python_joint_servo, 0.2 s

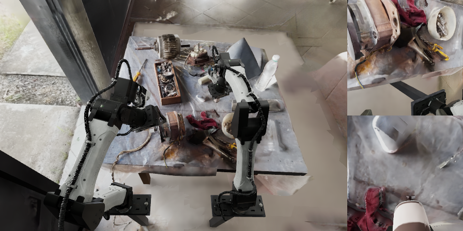R joints 6 127 120 -72 -3 -13, 475 -173 100, 19 7 -98, 33 -94 0, 26. L joints -15 68 80 -73 27 -26, 229 89 260, 31 -55 -78, -3 -82 57, 56. Camera -154 20 884, 55 1 -83, 1 -100 -1
right.servo_j([0.101, 2.224, 2.100, -1.249, -0.054, -0.233])
right.gripper.move(0.026)
left.servo_j([-0.268, 1.180, 1.395, -1.266, 0.465, -0.457])
left.gripper.move(0.056)

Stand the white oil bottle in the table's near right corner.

right.servo_j([0.037, 2.066, 1.955, -1.198, -0.095, -0.320])
right.gripper.move(0.015)
left.servo_j([-0.339, 1.090, 1.352, -1.208, 0.499, -0.630])
left.gripper.move(0.062)
